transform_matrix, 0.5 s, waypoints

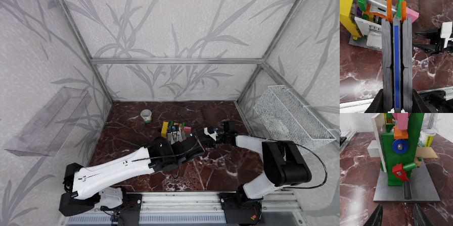R 306 -133 110, 16 93 -34, 99 -17 0, 44. L 171 -1 257, 47 -28 -84, 2 -95 32, 36. Camera -51 61 800, 64 -1 -77, -1 -100 0
right matrix: 0.058 0.986 0.156 0.306 0.339 -0.167 0.926 -0.133 0.939 0.000 -0.344 0.110; gripper: 0.044
left matrix: 0.880 0.018 0.475 0.171 0.169 -0.946 -0.277 -0.001 0.444 0.324 -0.835 0.257; gripper: 0.036

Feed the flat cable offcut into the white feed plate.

right matrix: 0.057 0.986 0.156 0.307 0.340 -0.166 0.926 -0.133 0.939 0.000 -0.344 0.110
left matrix: 0.928 -0.075 0.365 0.088 -0.049 -0.995 -0.081 0.038 0.369 0.058 -0.928 0.167; gripper: 0.025
